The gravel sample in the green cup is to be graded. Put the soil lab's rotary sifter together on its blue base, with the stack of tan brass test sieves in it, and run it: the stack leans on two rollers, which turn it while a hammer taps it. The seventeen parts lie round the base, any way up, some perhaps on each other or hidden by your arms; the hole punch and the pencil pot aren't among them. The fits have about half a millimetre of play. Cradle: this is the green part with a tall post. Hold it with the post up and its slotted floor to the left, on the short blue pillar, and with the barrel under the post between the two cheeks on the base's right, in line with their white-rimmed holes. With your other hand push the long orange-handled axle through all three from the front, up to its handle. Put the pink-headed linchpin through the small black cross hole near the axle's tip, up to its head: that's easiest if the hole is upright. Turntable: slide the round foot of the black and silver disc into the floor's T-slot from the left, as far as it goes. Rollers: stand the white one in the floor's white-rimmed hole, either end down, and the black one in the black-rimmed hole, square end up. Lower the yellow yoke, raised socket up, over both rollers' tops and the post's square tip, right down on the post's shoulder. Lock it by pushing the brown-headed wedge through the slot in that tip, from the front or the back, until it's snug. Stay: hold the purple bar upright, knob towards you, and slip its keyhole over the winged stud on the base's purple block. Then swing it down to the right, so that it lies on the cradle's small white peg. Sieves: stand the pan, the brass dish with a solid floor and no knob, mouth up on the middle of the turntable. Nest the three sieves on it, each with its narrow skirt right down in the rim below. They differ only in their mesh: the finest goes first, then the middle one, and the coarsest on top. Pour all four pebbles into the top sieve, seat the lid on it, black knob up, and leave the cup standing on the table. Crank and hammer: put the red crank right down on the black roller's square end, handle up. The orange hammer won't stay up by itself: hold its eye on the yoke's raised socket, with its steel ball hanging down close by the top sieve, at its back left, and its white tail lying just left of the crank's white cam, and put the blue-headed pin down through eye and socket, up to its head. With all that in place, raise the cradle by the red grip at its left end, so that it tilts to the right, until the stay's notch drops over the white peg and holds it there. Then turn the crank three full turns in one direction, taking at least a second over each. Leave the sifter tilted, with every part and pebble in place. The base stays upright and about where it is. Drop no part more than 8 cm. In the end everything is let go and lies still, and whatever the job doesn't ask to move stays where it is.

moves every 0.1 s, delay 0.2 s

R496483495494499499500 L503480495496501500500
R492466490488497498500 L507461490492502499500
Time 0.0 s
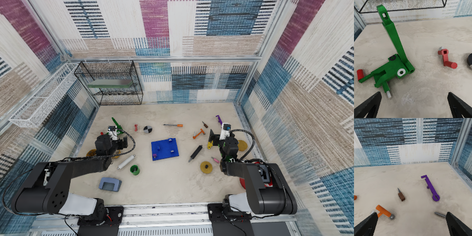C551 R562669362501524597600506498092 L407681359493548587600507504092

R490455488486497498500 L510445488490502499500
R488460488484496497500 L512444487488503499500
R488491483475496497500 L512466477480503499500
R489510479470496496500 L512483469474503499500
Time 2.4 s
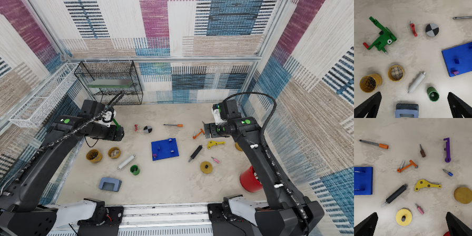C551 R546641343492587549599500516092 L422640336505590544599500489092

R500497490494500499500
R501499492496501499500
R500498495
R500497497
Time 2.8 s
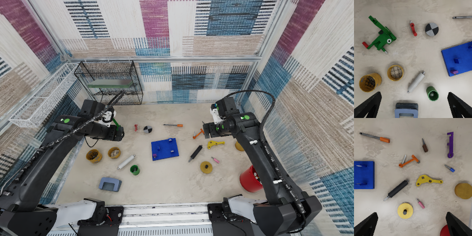C551 R545641341493590544599500517092 L422640336505590543599500489092

R499496498
R499496498
R500498498
hold
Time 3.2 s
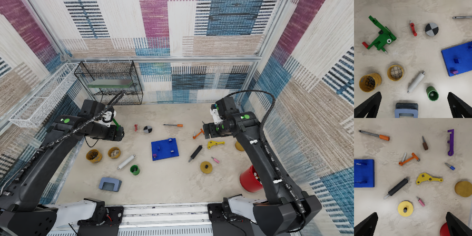C551 R545640340493590543599500517092 L422640336505590543599500489092

hold
hold
hold
hold
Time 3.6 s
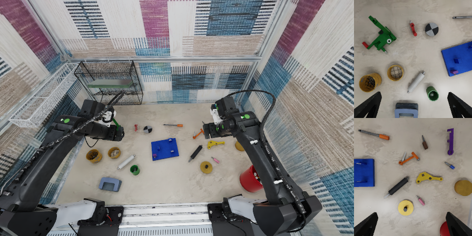C551 R545640340493590543599499516092 L422640336505590543599500489092

L505506503503506495460
L510513505506512490460
L511522507508516487465
L508524508510518485485
L505523513514520484492
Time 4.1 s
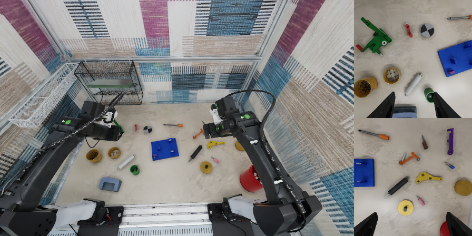C551 R545640340493590543599499516092 L424643337512589544599494484049

L502523517517521484500
L497522521519521485500
L494519524522521486500
L490518528523521487500
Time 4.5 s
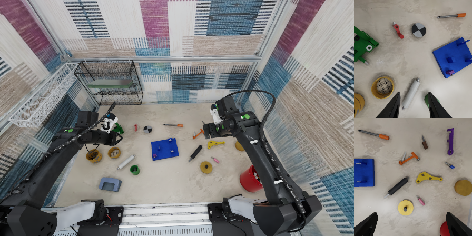C551 R545640340493590543599499516092 L422655340533581547593480469038

L487522528523520488500
L493513521519517492500
L492511519520516493500
L489509521522515493500
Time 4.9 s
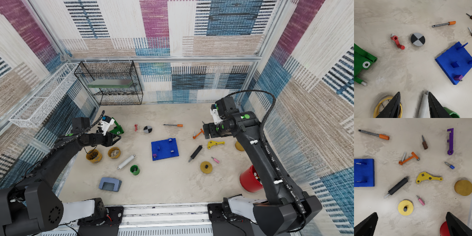C551 R545640340493590543599499516092 L416663347547570553586475456038

L488511516518512494500
L485516516517512494500
L485514518519513494500
L486511516518511494500
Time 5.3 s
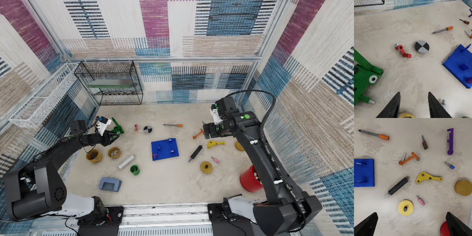C551 R545640340493590543599499516092 L411668353557559558580477445038

L482510518519510495500
L480504522521510496500
L482502520519508496500
L481505520519508496500
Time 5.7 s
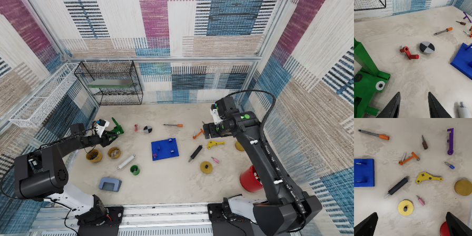C551 R545640340493590543599499516092 L404676360565547560574480435038

L483505518519508496500
L485502516517507497500
L486502512515506497500
L489499510515506497500
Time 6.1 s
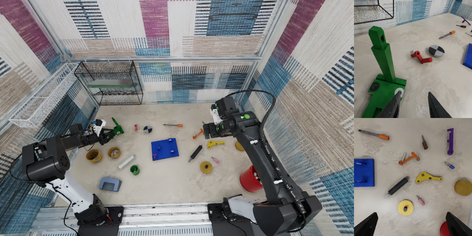C551 R545640340493590543599499516092 L397681367569537562570487430038

L490499509513506498500
L491501507511505498500
L493500505510504498500
L493500504509504498500
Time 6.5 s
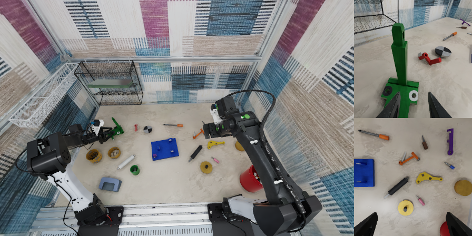C551 R545640340493590543599499516092 L394682371572530563568493427038

L495501501507503497500
L494501501506503497500
L494501500505503497500
L494503501505502497500
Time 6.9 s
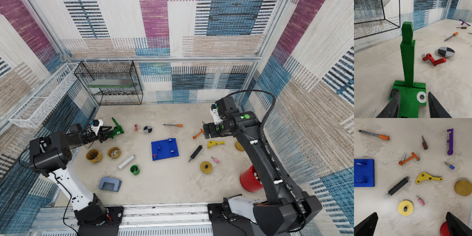C551 R545640340493590543599500516092 L393683373573526563566497425038

L494503500504502498500
L497502498503502498500
L498500497502502498500
L499500495502502497500
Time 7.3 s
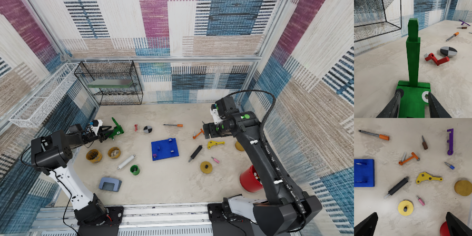C551 R545640340493590543599500516092 L391684375574523564565500424038

L499501495501501497500
L499501495501501497500
L499502494
L499503494
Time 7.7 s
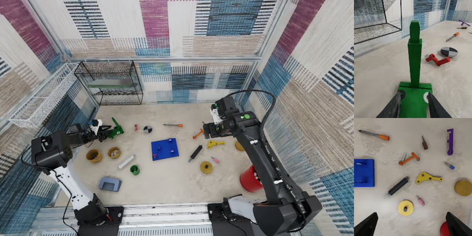C551 R545640340493590543599500516092 L391683375574522564565501424038

L501504495
L502503496
L502502497
L501501499
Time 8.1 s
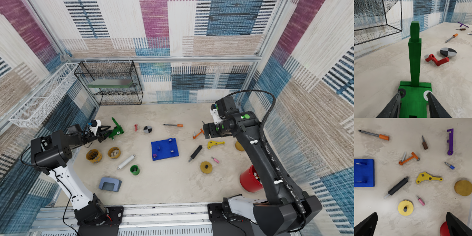C551 R545640340493590543599500516092 L390683374575520563565501424038

L501501499
hold
L506502506500500501500
L511502513
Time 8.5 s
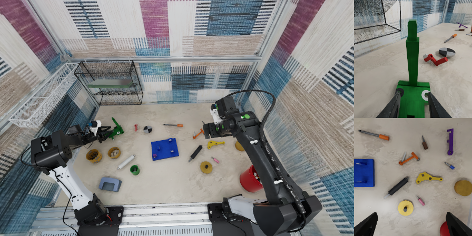C551 R545640340493590543599500516092 L391683374575520563564500424038

L514502516501499502500
L515503517501498502500
L508503514501497503500
L504502513501497503500
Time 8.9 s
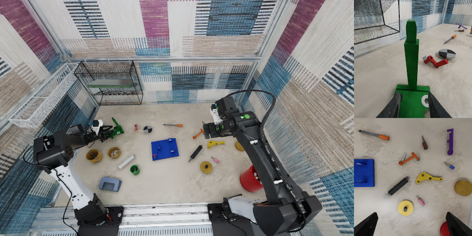C551 R545640340493590543599500516092 L395684376576519562563499423038

L503502512501497503500
L503502512500497503500
L504503511500497503500
L506504511500498502500
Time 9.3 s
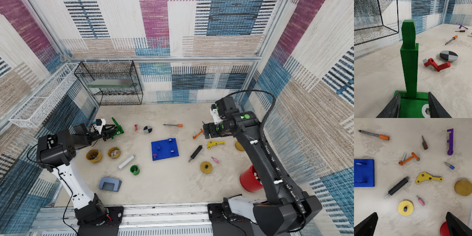C551 R545640340493590543599500516092 L396684378575519563564500423038

L506504511
L504503510500498502500
L501502508500498503500
L499500507501497503500
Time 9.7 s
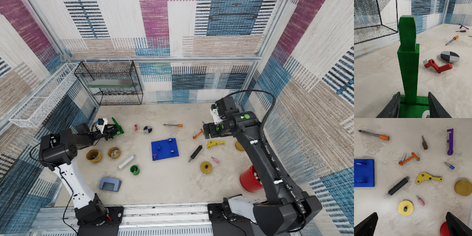C551 R545640340493590543599500516092 L398685379576519562564499423038

L498500507501497503500
L499499507501498503500
L499500506501498503500
L500500505501498503500
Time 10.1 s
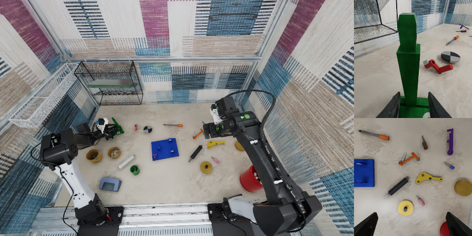C551 R545640340493590543599500516092 L398685380576519563564499423038

L499499504
L499498503
L499498502
L499497502
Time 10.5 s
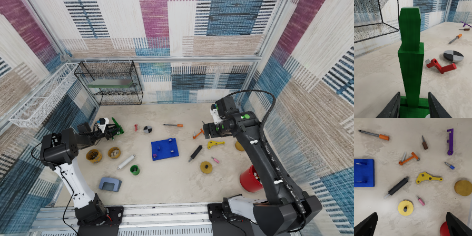C551 R545640340493590543599500516092 L398686381574521564565500424038

L500497501
L500497501
L500497501
L500497501
L500498501
L500498501
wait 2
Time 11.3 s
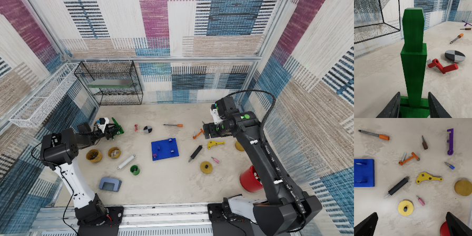C551 R545640340493590543599499516092 L398686381574521564566501425038

L500499499500501499462
L500499499500501499462
L500499499500500500484
L500499500500500500484
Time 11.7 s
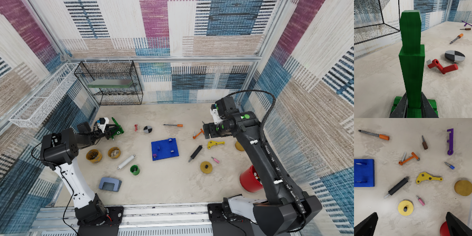C551 R545640340493590543599499516092 L398686381574521564565501424017

L500499499500500500484
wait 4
L502484499
L503467498
L517464493499502500490
L530460489501505501490
L541460487504508502490
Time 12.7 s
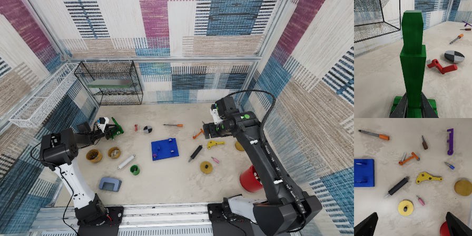C551 R545640340493590543599499516092 L399685381573524564567497426017

L532466491506507502490
L530470490507506502490
L531472489507506502490
L536470487507506503490
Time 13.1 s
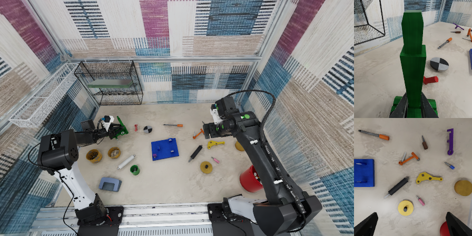C551 R545640340493590543599499516092 L410680377577526558562494421017

L529468492509506502490
L532466492509506502490
L532467491508506501490
L532469490508505501490
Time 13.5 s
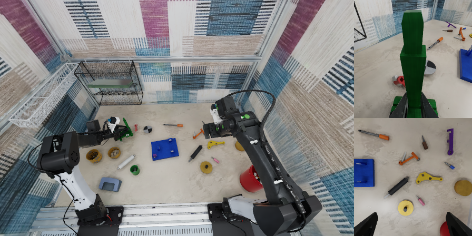C551 R545640340493590543599499516092 L420679372579529554558494418017

L537467489508506501490
L540467489509506500490
L540466489509506500490
L540466490510506500490
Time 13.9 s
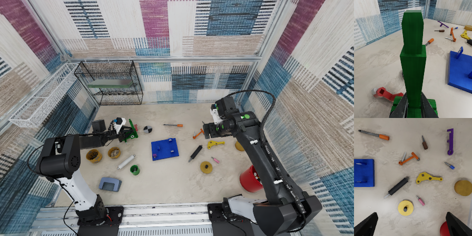C551 R545640340493590543599499516092 L433677367582531548552493415017

L540465491510506500490
L540464491511506499490
L528466495511504499490
L528467495511503498490
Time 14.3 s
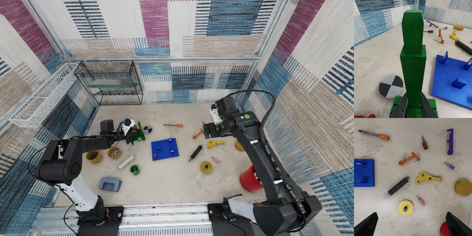C551 R545640340493590543599499516092 L445675362584533542547493412017

L531466494511503498490
L537465492511504498490
L531465495512504497490
L531463495512504497490
